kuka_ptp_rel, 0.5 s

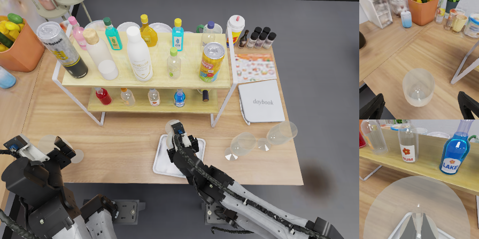R joints 54 61 29 5 28 13, 258 -9 185, 84 36 -40, 40 -92 1, 8. L joints 40 29 40 -39 0 -1, 179 378 250, 68 56 -47, 64 -77 1, 93. Camera 46 -16 828, 38 -1 -93, 1 -100 2

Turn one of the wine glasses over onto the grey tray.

R: PTP_REL {A1 0.14, A2 -0.03, A3 0.49, A4 -0.95, A5 0.03, A6 0.24}
R: GRIP(0.0)
L: PTP_REL {A1 -0.45, A2 -0.08, A3 -0.08, A4 0.05, A5 -0.64, A6 -0.43}
L: GRIP(93.2)
